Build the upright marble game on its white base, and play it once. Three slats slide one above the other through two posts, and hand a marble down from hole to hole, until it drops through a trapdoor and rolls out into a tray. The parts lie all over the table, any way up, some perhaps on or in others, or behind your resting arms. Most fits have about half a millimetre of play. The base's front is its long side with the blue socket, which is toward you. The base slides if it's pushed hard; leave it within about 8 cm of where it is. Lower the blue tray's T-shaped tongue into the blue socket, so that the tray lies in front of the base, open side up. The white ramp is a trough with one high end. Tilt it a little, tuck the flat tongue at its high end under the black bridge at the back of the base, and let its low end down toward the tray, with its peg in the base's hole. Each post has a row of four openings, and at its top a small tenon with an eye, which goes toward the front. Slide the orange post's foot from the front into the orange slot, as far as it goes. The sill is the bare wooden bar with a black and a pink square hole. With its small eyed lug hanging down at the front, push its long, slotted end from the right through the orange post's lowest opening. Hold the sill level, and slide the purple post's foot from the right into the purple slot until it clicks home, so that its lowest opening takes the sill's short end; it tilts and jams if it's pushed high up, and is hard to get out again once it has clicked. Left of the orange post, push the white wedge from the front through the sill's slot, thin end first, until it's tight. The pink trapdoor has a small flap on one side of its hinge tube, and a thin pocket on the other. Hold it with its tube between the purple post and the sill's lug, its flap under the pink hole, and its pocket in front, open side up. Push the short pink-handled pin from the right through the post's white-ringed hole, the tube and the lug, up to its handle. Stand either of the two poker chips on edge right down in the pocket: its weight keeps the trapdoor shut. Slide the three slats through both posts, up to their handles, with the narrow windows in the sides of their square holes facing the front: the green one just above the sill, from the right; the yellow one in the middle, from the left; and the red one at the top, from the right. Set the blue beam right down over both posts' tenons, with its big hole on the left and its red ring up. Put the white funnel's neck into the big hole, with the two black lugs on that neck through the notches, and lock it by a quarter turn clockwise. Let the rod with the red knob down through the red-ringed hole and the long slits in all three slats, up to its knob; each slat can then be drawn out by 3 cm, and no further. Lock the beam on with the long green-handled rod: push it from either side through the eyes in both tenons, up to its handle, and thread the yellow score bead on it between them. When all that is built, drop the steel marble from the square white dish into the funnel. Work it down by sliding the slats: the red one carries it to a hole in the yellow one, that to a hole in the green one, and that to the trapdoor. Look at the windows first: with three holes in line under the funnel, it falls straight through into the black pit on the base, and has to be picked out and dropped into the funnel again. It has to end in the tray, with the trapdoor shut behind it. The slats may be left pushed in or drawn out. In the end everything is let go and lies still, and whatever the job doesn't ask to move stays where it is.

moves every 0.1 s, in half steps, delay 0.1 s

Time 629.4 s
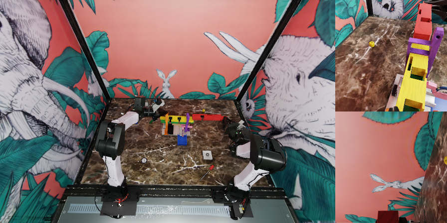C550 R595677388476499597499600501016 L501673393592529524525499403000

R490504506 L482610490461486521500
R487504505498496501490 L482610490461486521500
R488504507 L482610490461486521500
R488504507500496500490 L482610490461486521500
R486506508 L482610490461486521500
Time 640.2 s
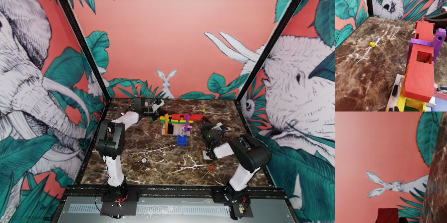C550 R561677388497500600500600501016 L501673393593529524526499403000

R478504502 L485610486462488522500
R479504500 L485610486462488522500
R480504502 L485610486462488522500
R478502502 L485610486462486522500
R478502502 L486610488462486522500
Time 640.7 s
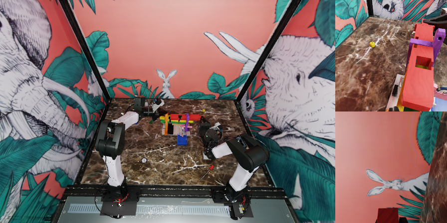C550 R558677389498500600501600500016 L501673393593529524526499403000

R482502501 L486610488462486522500
R482502501498494501500 L485610486462488522500
R482502501498494501500 L485610486462488522500
R482502501498494501500 L485610486462488522500
R482502501498494501500 L485610486462488522500
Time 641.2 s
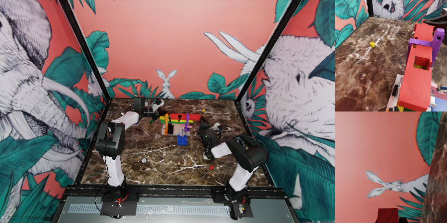C550 R558677389500500600501600500016 L501673393593529524526499403000

R482502501498492501500 L485610486462488522500
R482502501498492501500 L485610486461488521500
R482502501498492501500 L485610486461488521500
R482502501498492501500 L485610486462488522500
R482502501498492501500 L485610486462488522500
R482502501500492500500 L485610486462488522500
R482502501500492500500 L485610486461488521500
R484502500500492500500 L485610486461488521500
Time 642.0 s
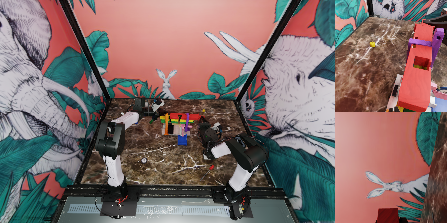C550 R558677389500500600500600500016 L501673393593529524526499403000

R484502500500492500500 L485610486461488521500
R484500500500492500500 L485610486462488522500
R486500499500492500500 L485610486462488522500
R486500499500492500500 L485610486462488522500
R486502499500492500500 L485610486462488522500
R486500499500492500500 L485610486461488521500
R487500498500494500500 L485610486462486522500
R487500498 L485610486461488521500
